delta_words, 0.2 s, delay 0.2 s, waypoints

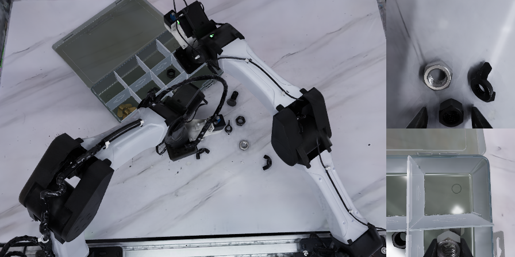R -18 853 504, -29 87 40, 75 -5 65, 23. L -24 886 265, 19 98 6, 31 0 -95, 50. Camera 901, 0 94 33, 100 0 0

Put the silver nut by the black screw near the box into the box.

R left 1 up 2 away 2 tipaway 0 close 15 L right 0 tipaway 0 open 1
